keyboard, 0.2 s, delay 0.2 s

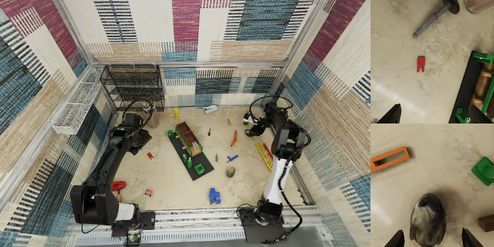R 443 839 607, -22 95 21, 62 -3 79, 63. L -227 701 428, 3 92 39, 68 -30 67, 75. Camera 889, 0 78 63, 100 0 0

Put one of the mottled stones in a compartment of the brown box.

R> a2 f4 x1 L> x1
